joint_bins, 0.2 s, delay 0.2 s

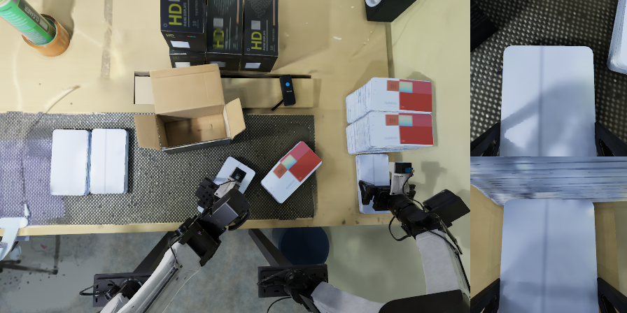R joints -53 105 59 -23 -24 -50, 283 -494 31, 52 -1 -85, 1 -100 2, 94. L joints -47 96 48 -13 -7 -14, 272 -34 35, 42 -28 -86, -53 -85 2, 94. Camera 302 10 769, 9 -9 -99, -1 -100 9

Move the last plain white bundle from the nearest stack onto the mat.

128 128 128 128 129 128 255 128 128 128 128 128 128 255
